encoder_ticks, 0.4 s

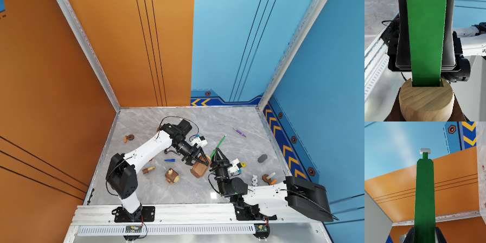R joints 71 72 15 77 65 94, 230 -108 231, 99 9 14, 10 35 -93, 23. L joints -40 99 87 -68 71 -18, 155 -35 251, -57 -76 -32, -9 -33 94, 52. Camera -113 53 892, 63 0 -78, -1 -100 -2
2853,2873,2215,2921,2784,3113,23,1588,3180,3043,1275,2855,1847,52

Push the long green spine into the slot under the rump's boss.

2889,2812,2243,2769,2792,3157,0,1590,3186,3047,1289,2847,1858,11
